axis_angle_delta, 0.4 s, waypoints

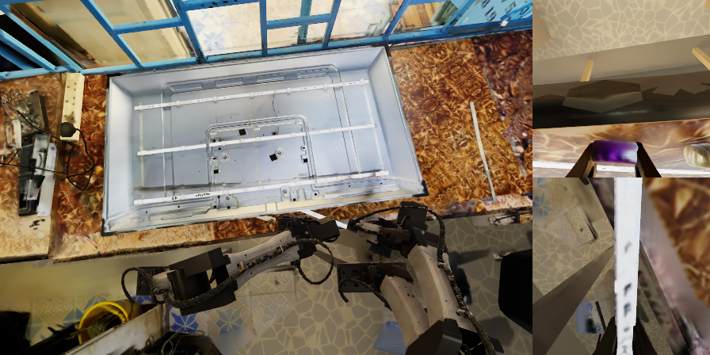R 126 -312 7, 7 21 -97, 92 -38 -2, 14. L 175 -74 13, 29 1 -96, 1 100 1, 32. Camera 150 -4 866, 20 2 -98, -2 -100 -2

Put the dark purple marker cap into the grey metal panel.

right gripper: 0.0
left position: -1.2 1.6 7.1; rotation: 0.57 -0.20 0.79 0.4; gripper: 0.0
